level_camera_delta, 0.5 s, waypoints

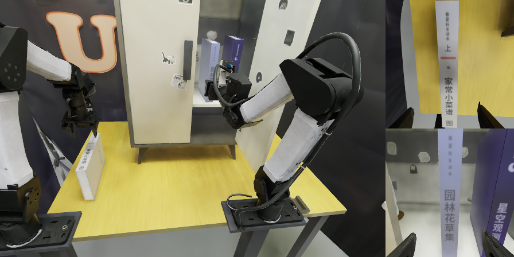R 110 233 750, -18 -14 97, 98 -2 18, 73. L -388 439 634, -6 99 14, 98 4 19, 71. Camera 683, 4 52 85, 100 -7 0

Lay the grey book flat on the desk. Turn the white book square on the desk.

R500501500500500500499 L488500506496499496501
